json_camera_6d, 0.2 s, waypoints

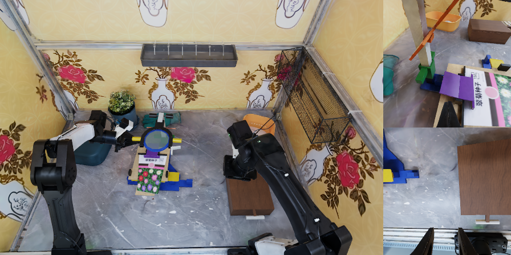R 141 163 753, -13 48 87, 99 15 6, 30. L -235 60 950, 92 16 37, 13 74 -66, 0. Camera 902, 1 -65 -76
{"right": {"position": [0.141, 0.163, 0.753], "rotation": [0.098, -0.867, 0.488, 0.987, 0.146, 0.063], "gripper": 0.030}, "left": {"position": [-0.235, 0.060, 0.950], "rotation": [0.379, -0.652, -0.657, 0.130, 0.741, -0.659], "gripper": 0.000}}

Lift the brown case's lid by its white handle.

{"right": {"position": [0.154, 0.178, 0.754], "rotation": [0.347, -0.812, 0.469, 0.931, 0.359, -0.066], "gripper": 0.031}, "left": {"position": [-0.235, 0.060, 0.950], "rotation": [0.379, -0.650, -0.658, 0.130, 0.742, -0.658], "gripper": 0.000}}
